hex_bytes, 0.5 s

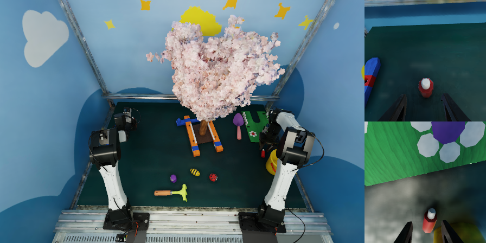R 487 837 493, -6 98 -21, 97 0 -26, 37. L -322 830 690, 2 50 87, 100 -1 -2, 44. Camera 870, 1 77 64, 100 -1 0

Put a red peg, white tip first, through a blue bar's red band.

7D680C89E81177D7FF9497D77FA8AC7E07FE7F183B
